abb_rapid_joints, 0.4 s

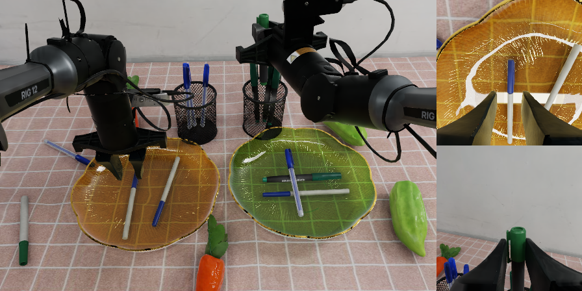R joints 27 121 -86 21 -29 -17, 580 -49 221, 95 29 -8, 29 -96 -1, 20. L joints -12 124 -100 -2 69 -13, 424 187 47, 0 -1 -100, 2 -100 1, 27. Camera 6 26 517, 71 1 -70, -1 -100 -3
T_ROB_R: MoveAbsJ [27.2,121.2,-86.3,20.6,-29.5,-17.0], vmax, fine, tool0;
T_ROB_R: g_MoveTo 19.6;
T_ROB_L: MoveAbsJ [-12.3,123.7,-100.1,-2.2,69.4,-13.2], vmax, fine, tool0;
T_ROB_L: g_MoveTo 27.2;

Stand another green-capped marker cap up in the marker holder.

T_ROB_R: MoveAbsJ [28.9,128.2,-84.0,20.6,-38.1,-15.2], vmax, fine, tool0;
T_ROB_R: g_MoveTo 8.5;
T_ROB_L: MoveAbsJ [-12.5,126.0,-98.8,-2.4,66.5,-13.3], vmax, fine, tool0;
